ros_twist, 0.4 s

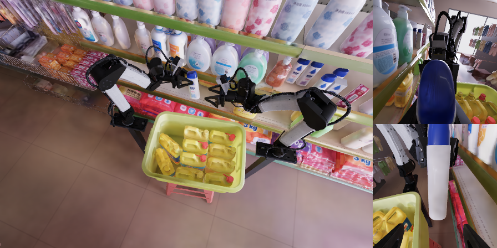R 162 -6 342, 7 98 -20, 98 -11 -19, 75. L 188 89 392, -7 -99 9, -98 9 19, 37. Camera -407 -17 1077, 45 10 -89, 22 -98 0

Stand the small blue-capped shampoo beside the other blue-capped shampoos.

right_twist: {linear: {x: 0.000, y: 0.001, z: 0.000}, angular: {x: 0.01, y: 0.00, z: 0.00}}
right_gripper: {position: 0.074}
left_twist: {linear: {x: 0.000, y: 0.000, z: 0.000}, angular: {x: 0.00, y: 0.00, z: 0.00}}
left_gripper: {position: 0.000}
